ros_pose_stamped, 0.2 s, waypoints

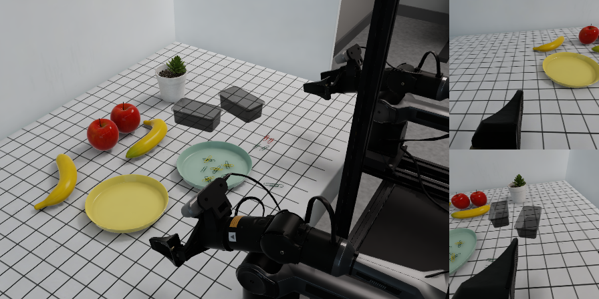R 186 -292 151, 95 4 -30, 0 -99 -14, 100. L 179 311 131, 94 6 -34, 4 -100 -7, 100. Camera -249 799 776, 44 -67 -59, -83 -55 1
right_pose: {position: {x: 0.1862, y: -0.2919, z: 0.1510}, orientation: {x: -0.804, y: 0.041, z: -0.591, w: 0.054}}
right_gripper: {position: 0.0998}
left_pose: {position: {x: 0.1791, y: 0.3111, z: 0.1314}, orientation: {x: -0.818, y: 0.005, z: -0.574, w: 0.041}}
left_gripper: {position: 0.0998}

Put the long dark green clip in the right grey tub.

right_pose: {position: {x: 0.1869, y: -0.2883, z: 0.1520}, orientation: {x: -0.811, y: 0.037, z: -0.581, w: 0.061}}
right_gripper: {position: 0.0599}
left_pose: {position: {x: 0.1800, y: 0.3083, z: 0.1329}, orientation: {x: -0.823, y: 0.014, z: -0.566, w: 0.038}}
left_gripper: {position: 0.0597}
